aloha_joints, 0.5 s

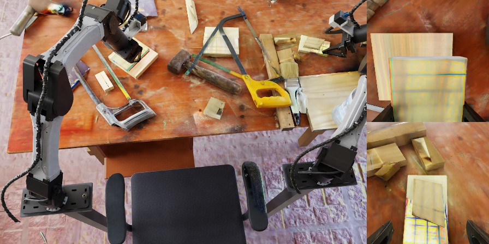R joints -32 151 131 -82 -49 -107, 459 -536 40, 28 72 -64, 93 -36 1, 87. L joints -27 130 117 -60 5 16, 448 156 85, 21 -20 -96, -69 -72 0, 73. Camera -223 21 983, 41 -2 -91, -9 -100 -2
[-0.471, 2.275, 2.039, -1.054, 0.081, 0.277, 0.79, -0.556, 2.627, 2.278, -1.439, -0.858, -1.865, 0.94]

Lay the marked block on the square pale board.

[-0.499, 2.463, 2.202, -1.033, 0.068, 0.240, 0.34, -0.506, 2.593, 2.123, -1.253, -0.878, -1.766, 0.94]
